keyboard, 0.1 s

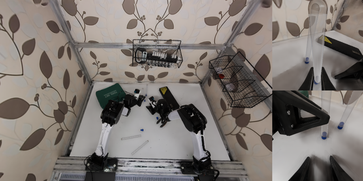R 101 905 553, -59 50 63, 74 3 67, 39. L 55 858 614, 77 18 61, 64 -22 -74, 14. Camera 918, -1 78 63, 100 1 0

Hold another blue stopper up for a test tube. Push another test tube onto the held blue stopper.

R> d2 r1 s2 L> d1 s1 i1 j1 x14
